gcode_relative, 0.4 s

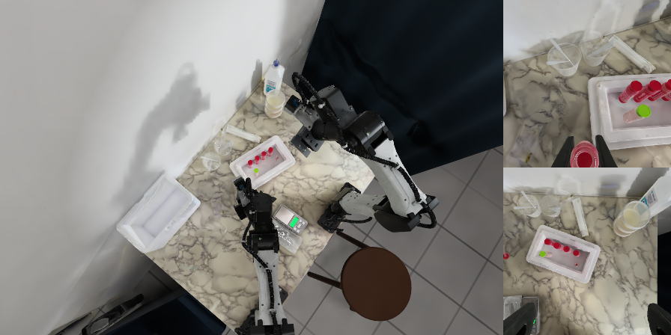R 273 -270 319, 50 0 -87, 3 -100 2, 94. L 316 -43 137, 73 -30 -62, -38 -93 1, 18. Camera 214 39 1088, 13 -17 -98, -78 -62 0

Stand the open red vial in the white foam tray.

T2 G91 G1 X-3.2 Y-88.7 Z-0.6 A0.2 B0.2 C0.1 S14.2
